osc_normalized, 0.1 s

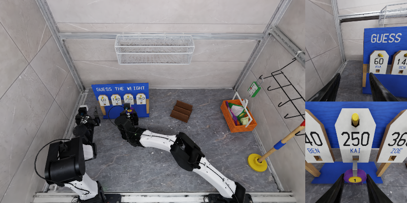R 448 192 123, 98 5 -20, 5 -100 0, 45. L 406 397 193, 99 14 7, 14 -99 -4, 62. Camera -121 65 891, 64 -1 -77, -1 -100 1

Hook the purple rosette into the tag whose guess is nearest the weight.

[0.000, 0.002, 0.009, 0.010, -0.005, -0.004, 1.00, 0.000, 0.000, 0.000, 0.000, 0.000, 0.000, -0.33]
